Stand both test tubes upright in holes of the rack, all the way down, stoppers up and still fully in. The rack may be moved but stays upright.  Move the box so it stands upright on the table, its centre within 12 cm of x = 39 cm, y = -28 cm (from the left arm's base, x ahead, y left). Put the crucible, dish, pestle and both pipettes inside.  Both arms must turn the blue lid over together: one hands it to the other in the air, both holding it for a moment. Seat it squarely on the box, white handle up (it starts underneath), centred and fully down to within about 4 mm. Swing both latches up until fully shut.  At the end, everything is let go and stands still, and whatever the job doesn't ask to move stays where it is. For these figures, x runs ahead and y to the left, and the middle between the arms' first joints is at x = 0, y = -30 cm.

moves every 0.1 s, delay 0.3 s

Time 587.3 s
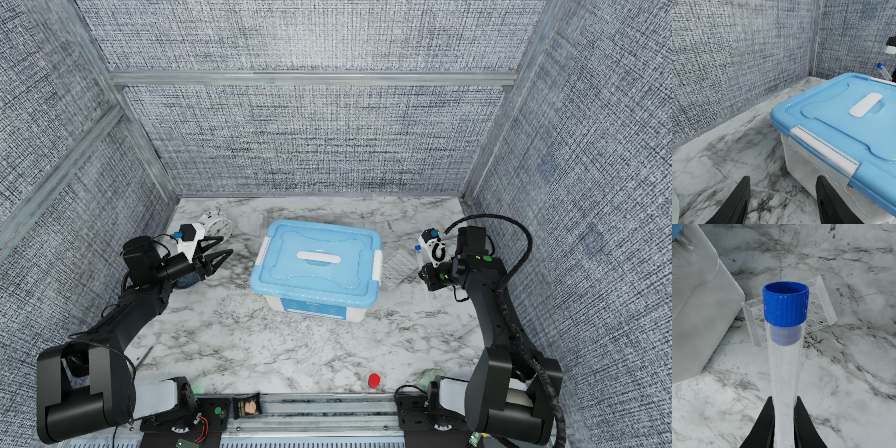C550 R559685361469581549591512539013 L431665372576514564564504423049

R489454534536492510490
R489452533537493511490
R489450533537493511490
R490451531536493511490
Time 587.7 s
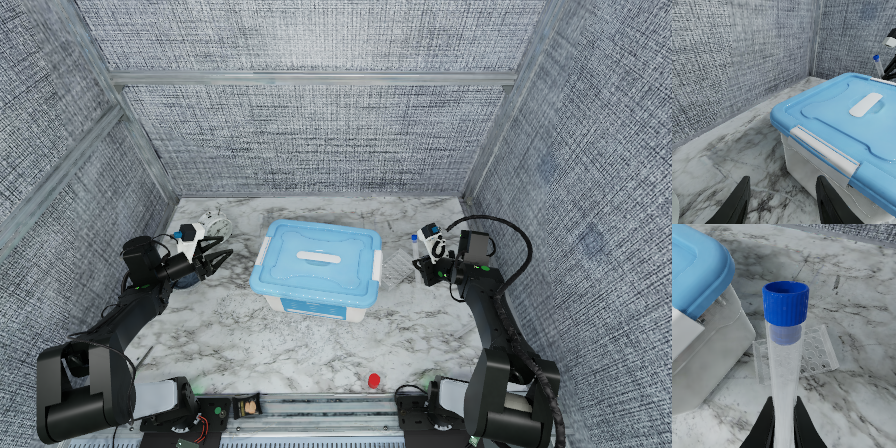C550 R555681369458564564587511547013 L431665372576514564564504423049

R491462529535493509490
R491473526534493508490
R493485517528494505490
R496485511523496503490
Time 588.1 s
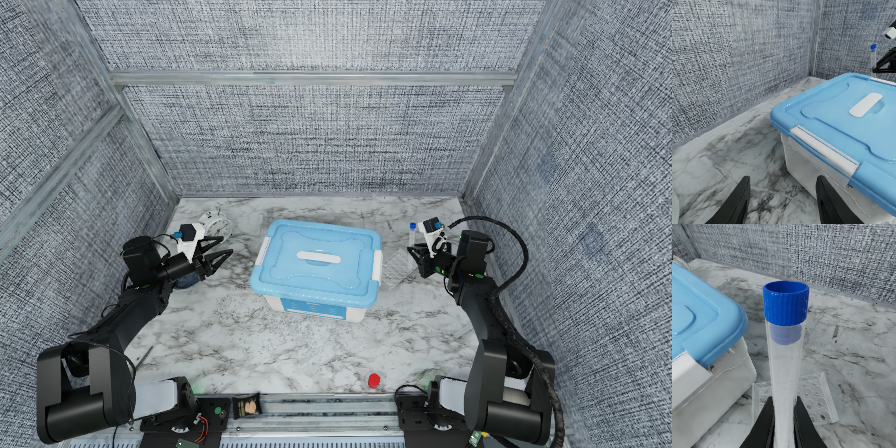C550 R552675377449542575584509553013 L431665372576514564564504423049

R497480506521497500490
R498480504518497499490
R499483502515498499490
R499487501512498499490
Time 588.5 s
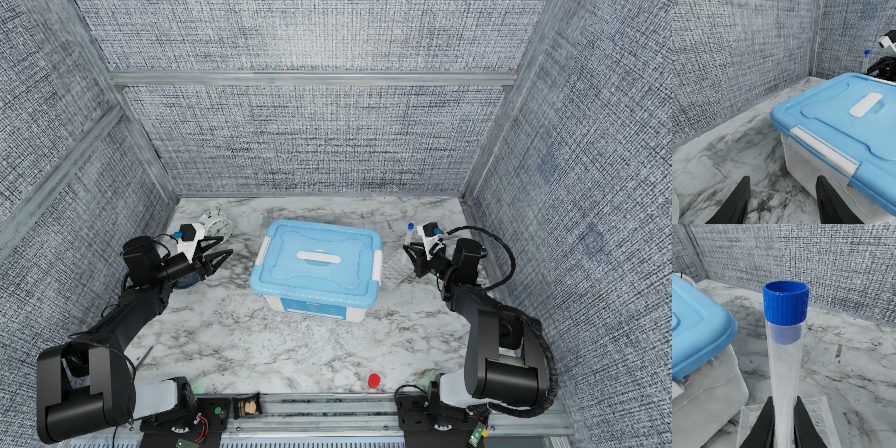C550 R551680382444529578582508556013 L431665372576514564564504423049

R499488500511498499490
R499489500511498499490
R499491500510498499490
R500491500510499499490
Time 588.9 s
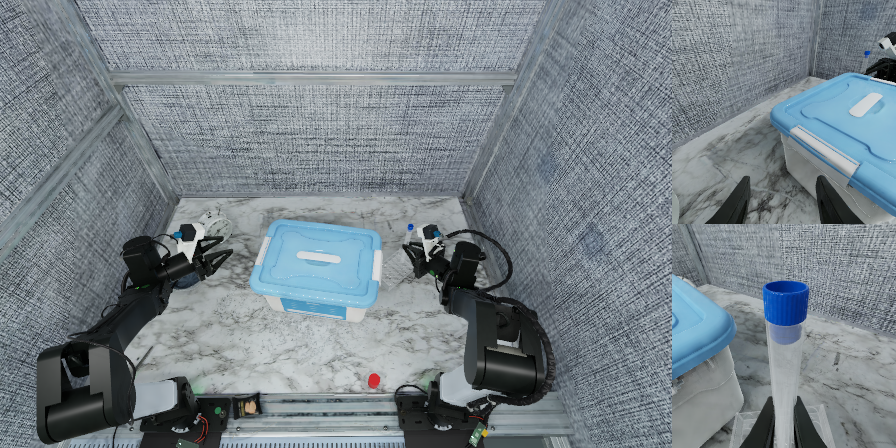C550 R551681383444524579582505557013 L431665372576514564564504423049

R500488500510499498490
R500485500510499498490
R500482500510499498490
R500483500509499498490
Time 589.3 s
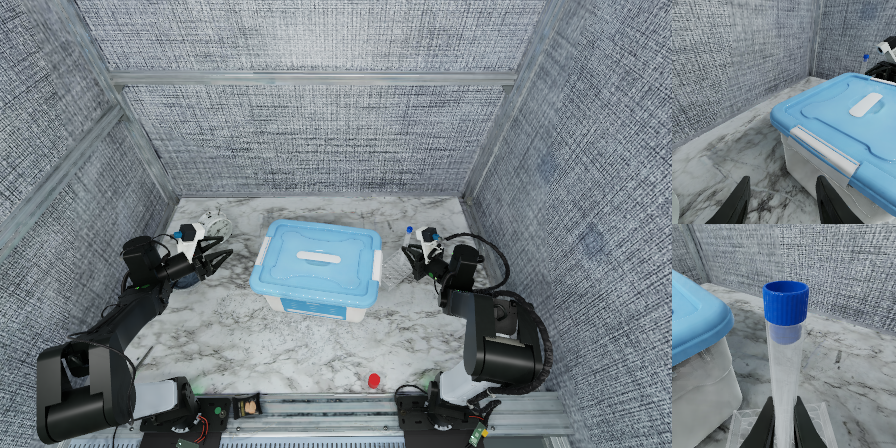C550 R551684383443524579582505557013 L431665372576514564564504423049

R500484500509499499490
R500484500509499499490
R500484500509499499490
R500484499508499499490
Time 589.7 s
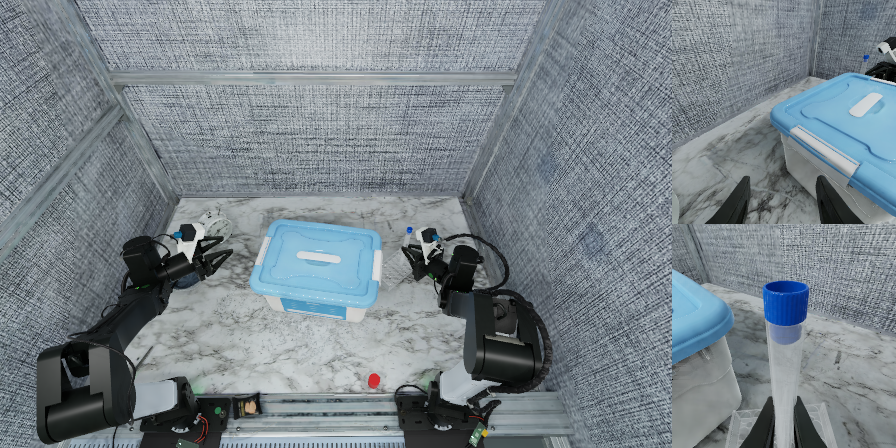C550 R551684383443523579582504557013 L431665372576514564564504423049

R500485499508499499490
R500485499507499499490
R500485500507499499490
R500485500507499499490
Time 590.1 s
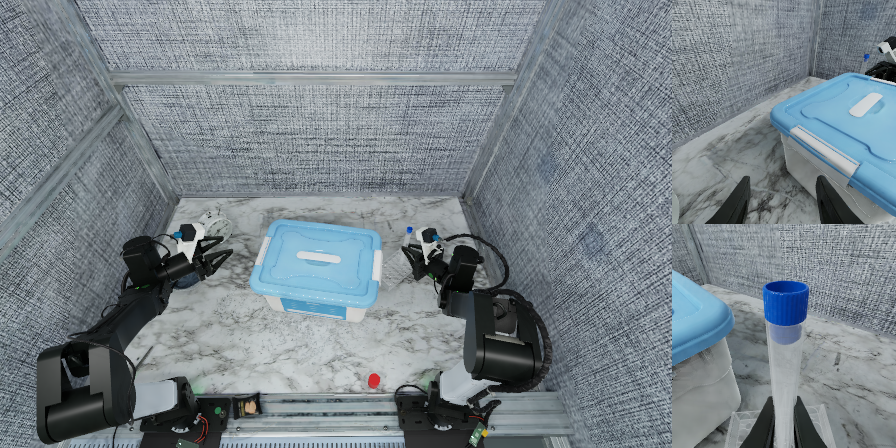C550 R551684383443522579582503558013 L431665372576514564564504423049

R500486500507499499490
R500485500507499499490
R501485500507499499490
R501486500507499499490
R501486500507500499490
R501486500507500498490
R501486500507500498490
R501489500507500499490
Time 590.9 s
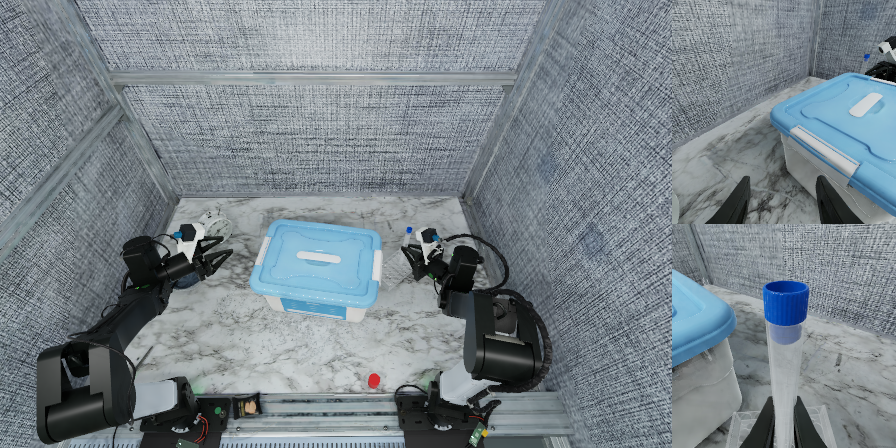C550 R550683383443522579581503558013 L431665372576514564564504423049

R501492500507500499490
R501495500507500499490
R501497501507500499490
R501496501507500499490
R501494501507500499490
R501492501508500499490
R501490501508500499490
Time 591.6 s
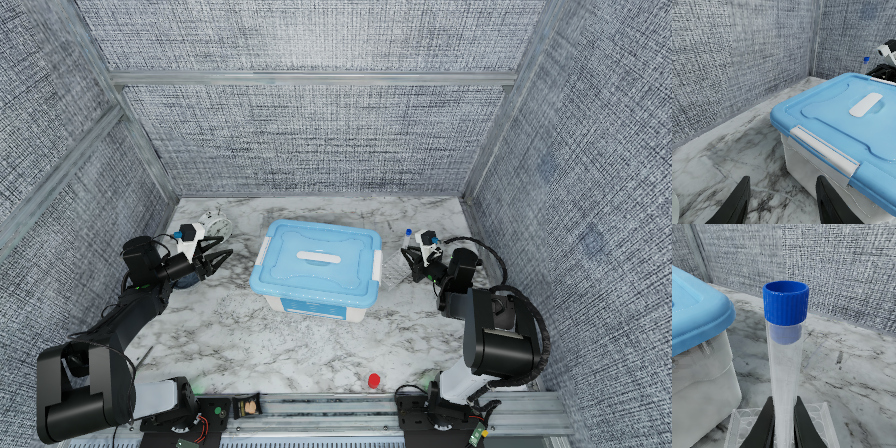C550 R550686382443522579581503558013 L431665372576514564564504423049

R501489501507500499490
R501487501507500499490
R501487501507500499490
R501488501507500499490
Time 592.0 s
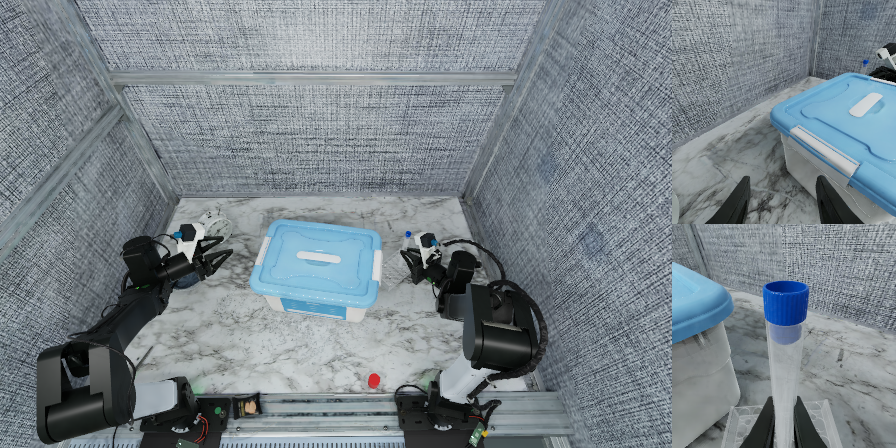C550 R550688382443521579581503558013 L431665372576514564564504423049

R501488501506500499490
R501489501506500499490
R501489500506500499490
R501489500505500499490
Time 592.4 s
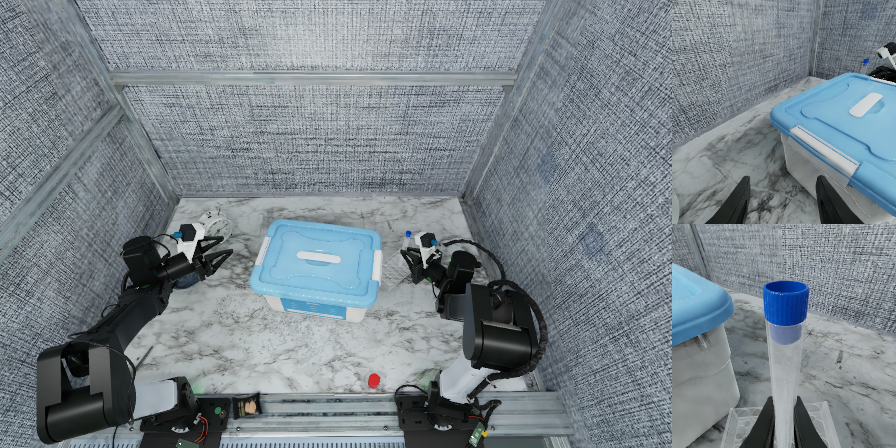C550 R550687382443521579581502558013 L431665372576514564564504423049

R501489501505500499490
R501489501506500499490
R501489501506500499490
R501489501505500499490
R501489501505500499490
R501489501505500499490
R501492501505500499490
R501495500505500499490
R501497500505500499490
R501498500505500500490
R501495501505500500490
R501492501505500499490
R501490501505500499490
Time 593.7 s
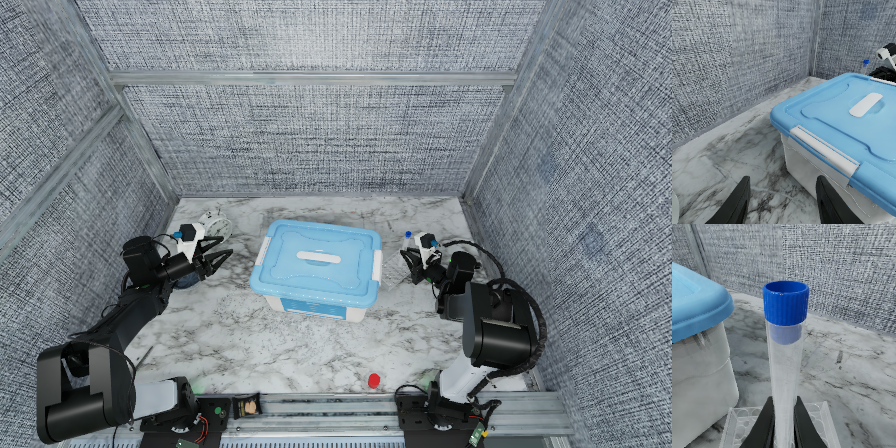C550 R550688382443520579581502558013 L431665372576514564564504423049

R501491500505500499490
R501491501505500499490
R501491500505500499490
R501491500505500499490
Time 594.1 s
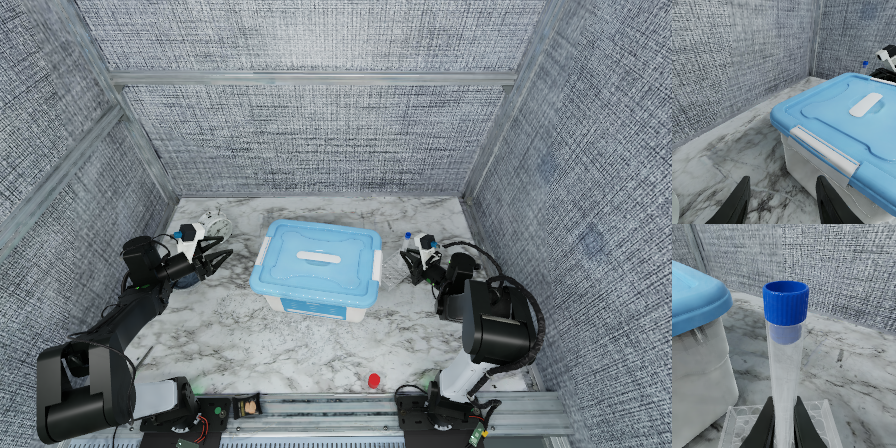C550 R550689382443520579581502558013 L431665372576514564564504423049

R501491500505500499490
R501491500505500499490
R501492500504500499490
R501492500504500499490
R501492500504500499490
R501493500504500499490
R501493500504500499490
R501493500504500499490
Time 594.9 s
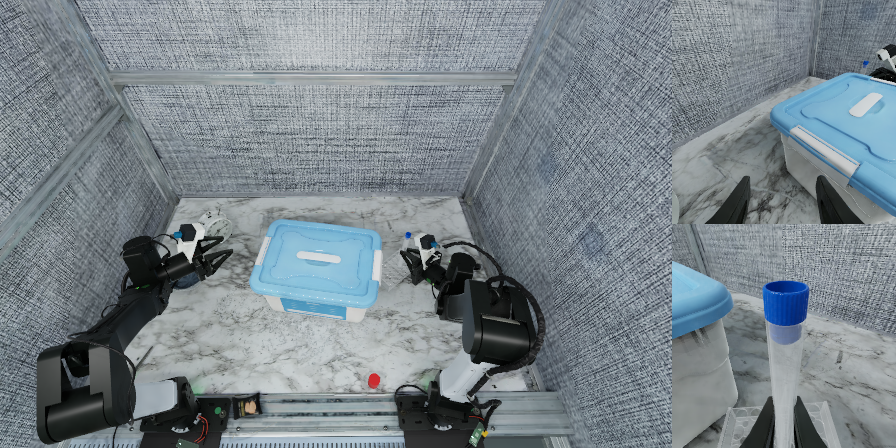C550 R550688382443519580581501558013 L431665372576514564564504423049

R501493500503500499490
R501494500503500499490
R501494500503500499490
R501494500503500499490
R501494500503500499490
R501494500503500499490
R501494500503500499490
R501494500
R500495500
R500496500
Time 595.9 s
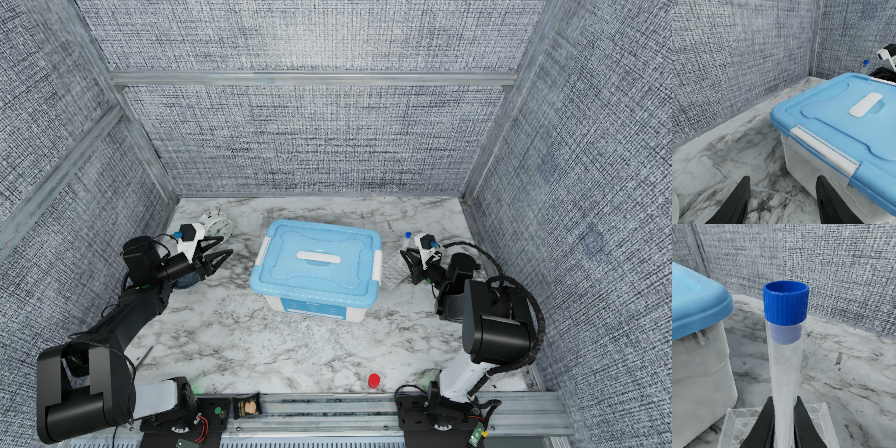C550 R550688383443519580581501558013 L431665372576514564564504423049

R500496500
R500496500
R500497499
R500497499
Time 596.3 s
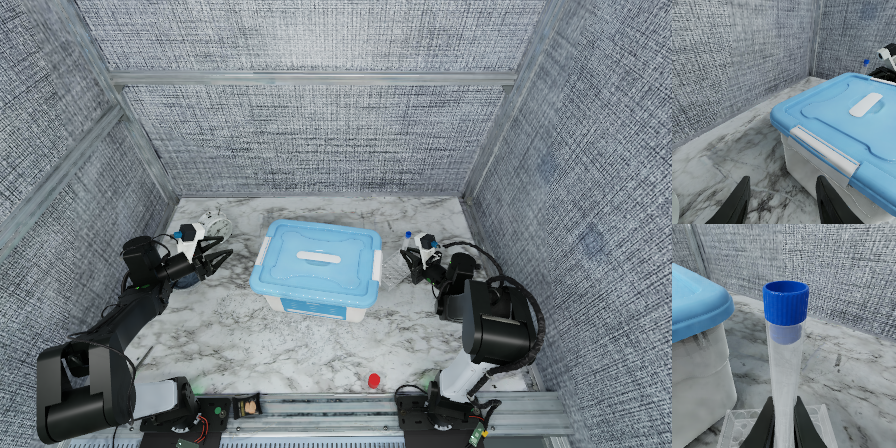C550 R550687383443518580581500558013 L431665372576514564564504423049

R500497499
R499496500
R499496500
R500497500
R500498500
R500498500
R500498500
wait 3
R500502500
R500506500
R500511500
R500517500
R500522500
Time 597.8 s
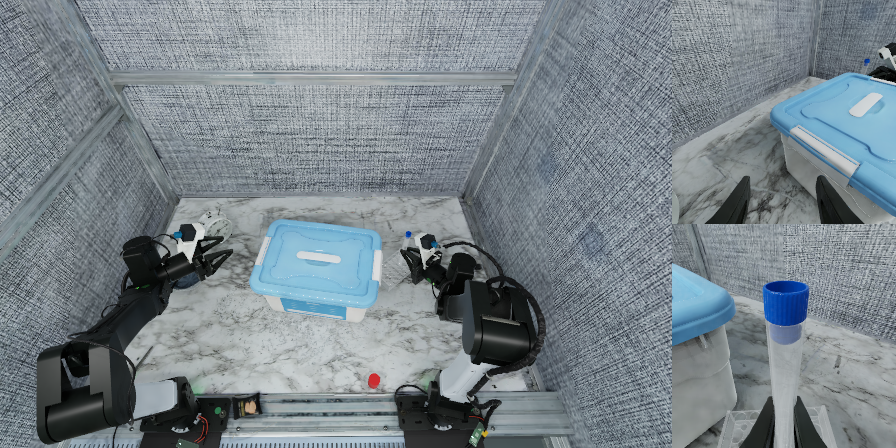C550 R550687382443517580581499558013 L431665372576514564564504423049

R500520500
R500514501
R500512501
R500513501
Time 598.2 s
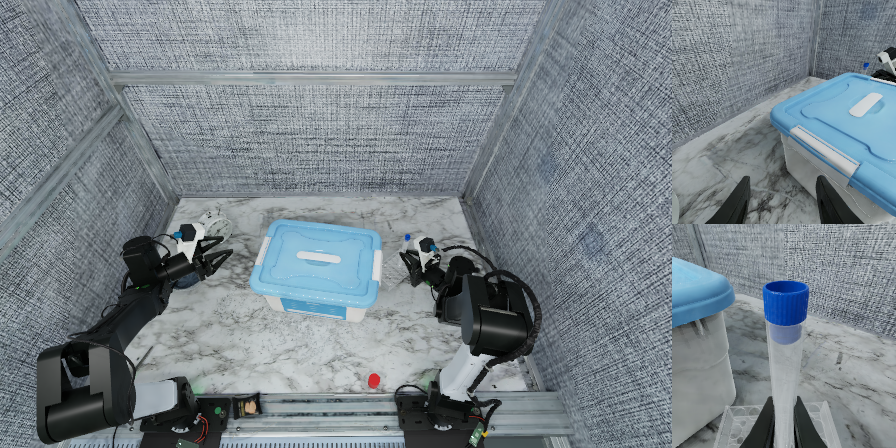C550 R550691382442517580581499559013 L431665372576514564564504423049

R501515500
R501514500
R501513500
R500513500
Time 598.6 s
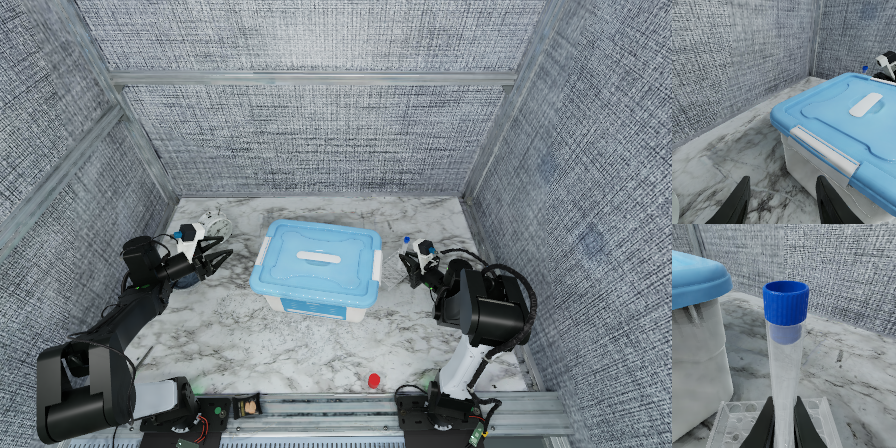C550 R550693382442516580581498559013 L431665372576514564564504423049

R500512500
R500510500
R500507500
R500507500
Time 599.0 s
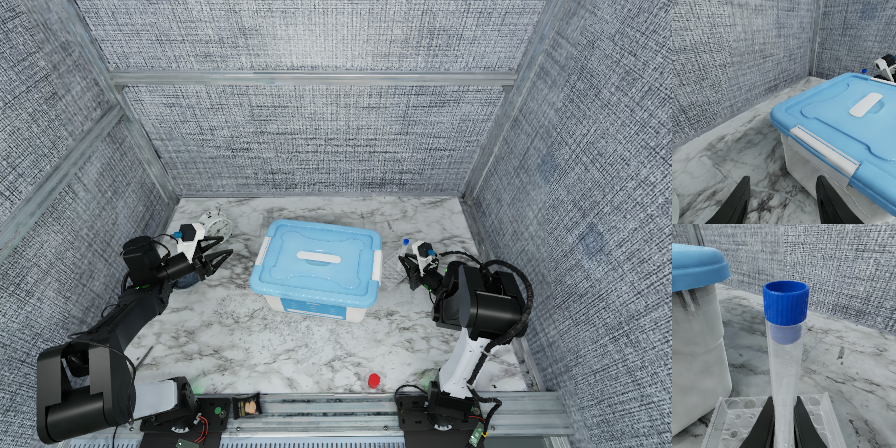C550 R550695382442516580581498559013 L431665372576514564564504423049

R500507500
R501506500
R501506500
R501506500
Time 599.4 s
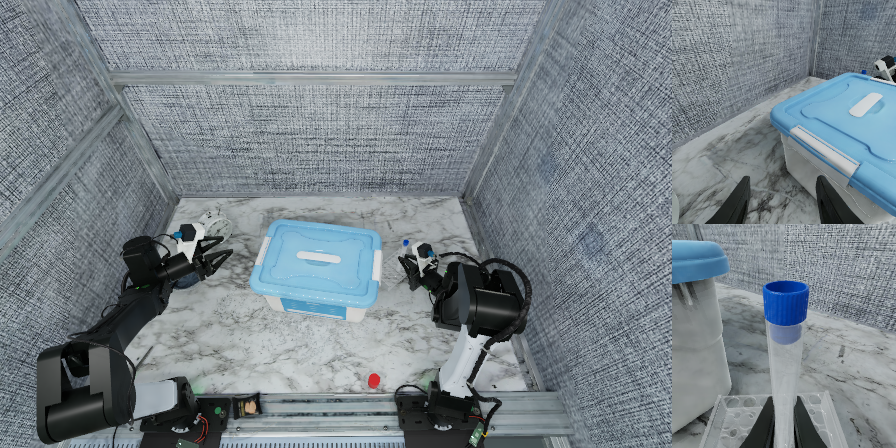C550 R550696382442516580581498559013 L431665372576514564564504423049

R500506500
R500506500
R500506500
R500506500
R500506500
R500505500
R501504500
R501504500
R501503500
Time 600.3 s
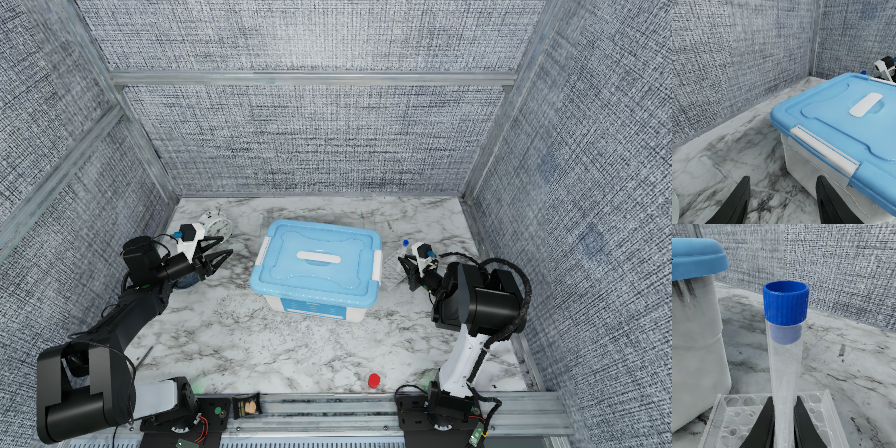C550 R550696382442516580581498559013 L431665372576514564564504423049

R500503500
R500503500
R500503500
R500503500
R500503500
R501502500
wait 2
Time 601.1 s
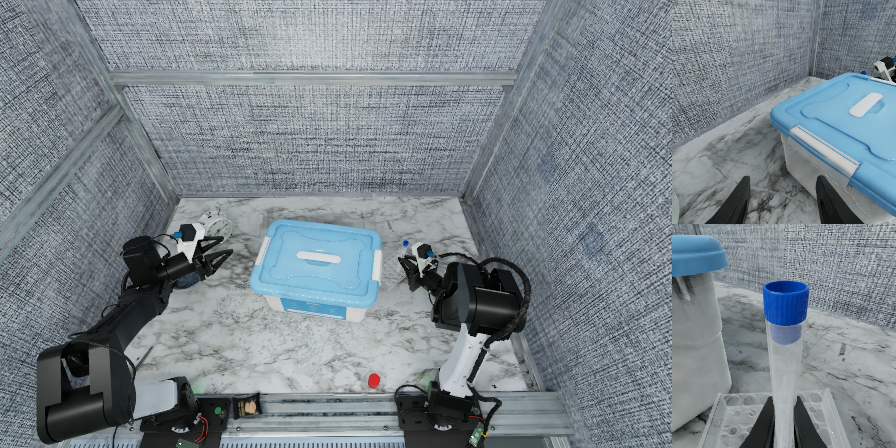C550 R550697382442517580581499559013 L431665372576514564564504423049

hold
R500500500500500500522
R500501500500500500522
R500501500500500500518
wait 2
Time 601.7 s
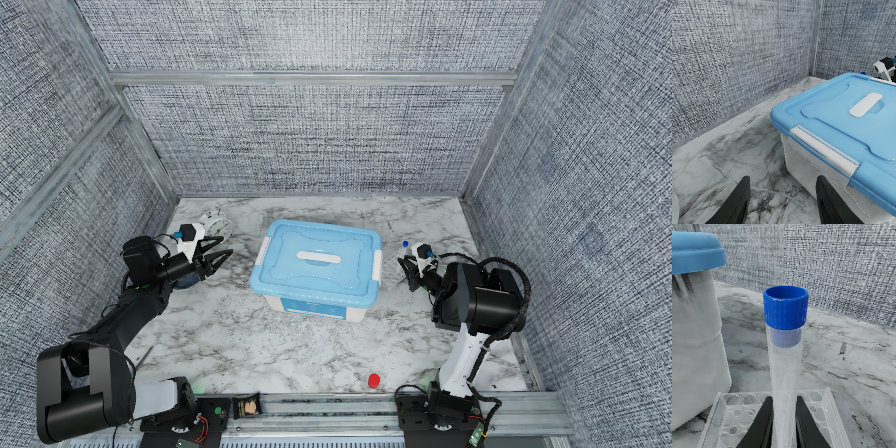C550 R550697382442517580581499559025 L431665372576514564564504423049

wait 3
R507496491
R514492481
R523488472497503501500
R526484468496504501500
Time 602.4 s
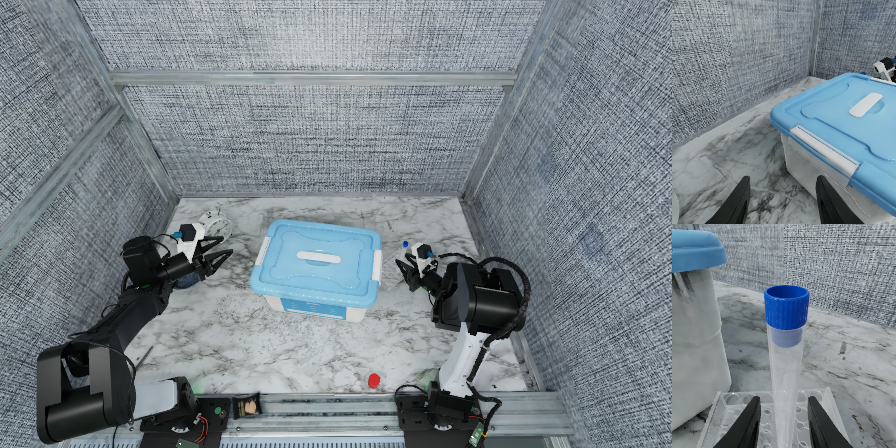C550 R550698382442517580581499559034 L431665372576514564564504423049

R517489475495502501500
R513500480488505503500
R511509484481508506500
R514511483477513507500
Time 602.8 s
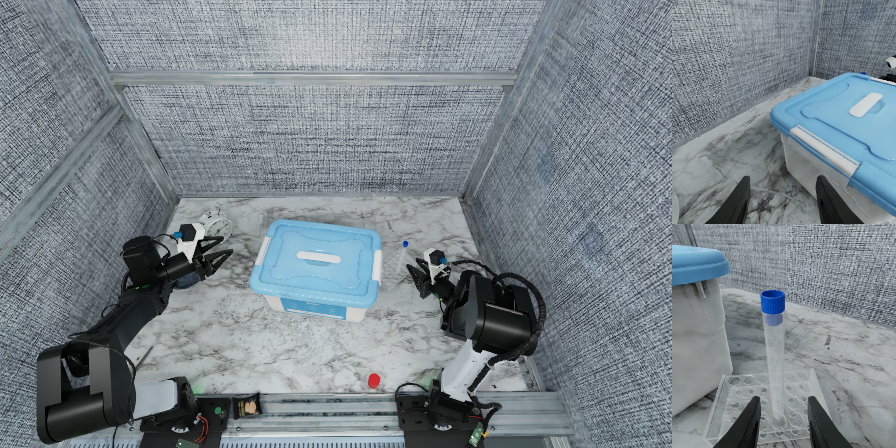C550 R558693375447517583584498554034 L431665372576514564564504423049

R519513483475517507500
R521517483473518508500
R522520482471519509500
R523518483471520509506
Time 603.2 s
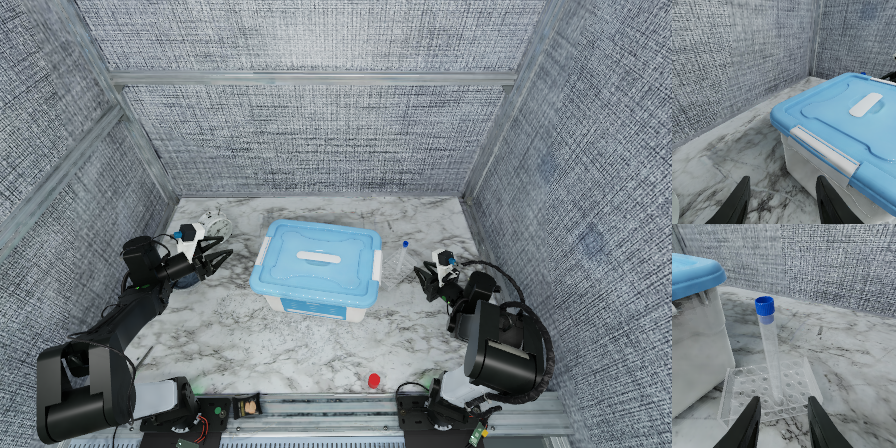C550 R562690371453524585588505548034 L431665372576514564564504423049

R523513484473520508506
R524510484474521508500
R524510483474521508500
R523509482474521508500
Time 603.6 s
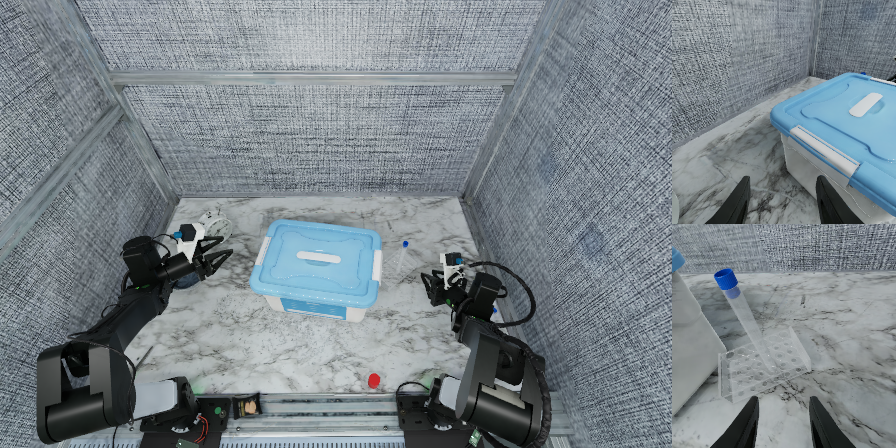C550 R567693366465540585594518530038 L431665372576514564564504423049

R522507481474521508500
R522506479475521507500
R522505478475521507500
R522504478475521507500
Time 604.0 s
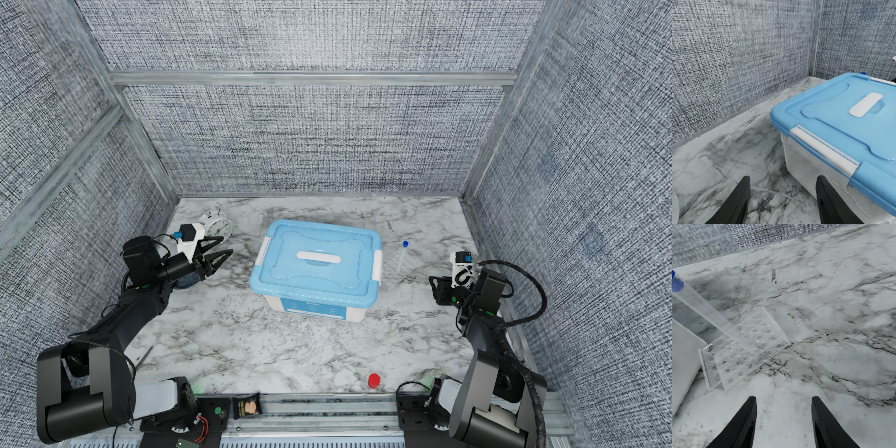C550 R573695363477557579596527508039 L431665372576514564564504423049

R521503478476521506500
R520505477476521507500
R520507475475521507500
R520506474475521507500
